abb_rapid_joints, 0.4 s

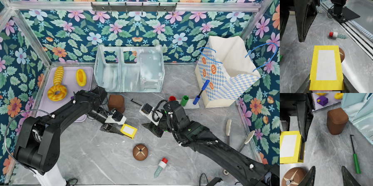R joints 34 78 48 -10 -20 -18, 285 -44 149, 39 67 -63, 88 -48 3, 47. L joints -20 107 75 -62 63 97, 253 60 131, -36 -80 -48, -91 41 0, 43. Camera -5 -2 853, 53 -1 -85, 0 -100 1
T_ROB_R: MoveAbsJ [34.2,78.0,47.6,-10.3,-19.8,-18.2], vmax, fine, tool0;
T_ROB_R: g_MoveTo 47.0;
T_ROB_L: MoveAbsJ [-19.7,106.8,74.8,-61.8,63.2,97.1], vmax, fine, tool0;
T_ROB_L: g_MoveTo 42.6;

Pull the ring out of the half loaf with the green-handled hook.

T_ROB_R: MoveAbsJ [27.1,89.4,53.4,-13.0,-23.8,-25.3], vmax, fine, tool0;
T_ROB_R: g_MoveTo 46.9;
T_ROB_L: g_MoveTo 32.0;
